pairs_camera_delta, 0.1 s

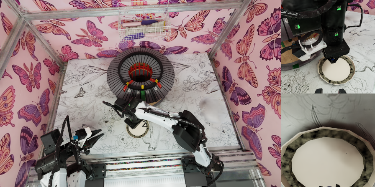R -29 168 820, 2 44 90, 66 -68 32, 12. L -185 182 642, 80 -37 47, 55 75 -36, 16. Camera 869, -1 -44 -90

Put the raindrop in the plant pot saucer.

R: position x=+4 y=+7 z=-22 rotation rx=+1.9 ry=+4.0 rz=+4.2 grip=-12 | L: position x=+0 y=+0 z=+0 rotation rx=-0.1 ry=+0.1 rz=+0.0
